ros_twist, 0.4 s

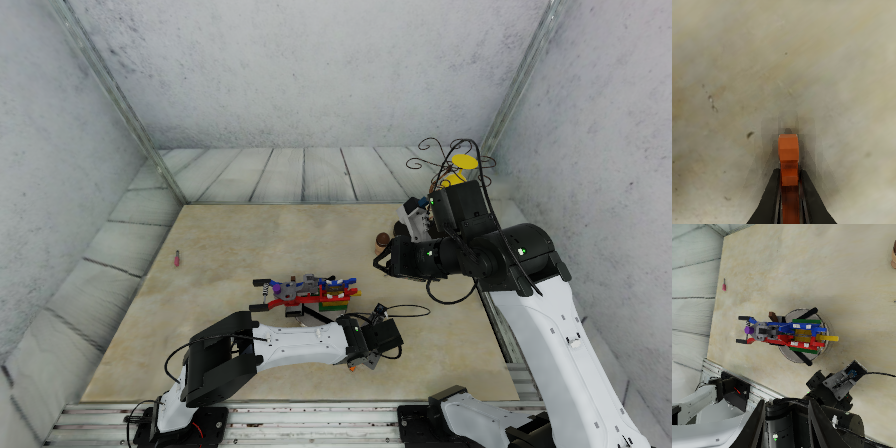R 227 -154 352, 38 55 -74, 15 -83 -53, 32. L 177 -138 14, 32 -20 -93, -54 -84 -1, 10. Camera -55 -55 792, 66 -1 -75, -1 -100 0

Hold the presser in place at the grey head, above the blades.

right_twist: {linear: {x: 0.183, y: -0.110, z: -0.128}, angular: {x: 0.06, y: -1.00, z: 0.08}}
right_gripper: {position: 0.044}
left_twist: {linear: {x: 0.010, y: 0.053, z: 0.190}, angular: {x: -0.21, y: -0.03, z: 0.24}}
left_gripper: {position: 0.000}
